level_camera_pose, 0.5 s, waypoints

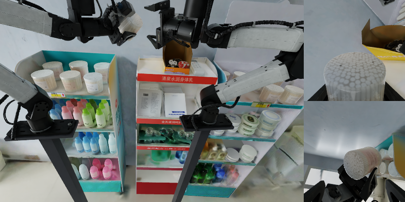R -5 73 596, -74 -2 67, 13 98 17, 93. L -84 95 643, 70 3 71, 46 74 -49, 73. Camera 408, 4 57 82, 100 -6 0
R499518399426498567513598517093 L479524411570503571546574451073

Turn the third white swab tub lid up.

R501521401432499573560557557094 L479523411570503571570483431062
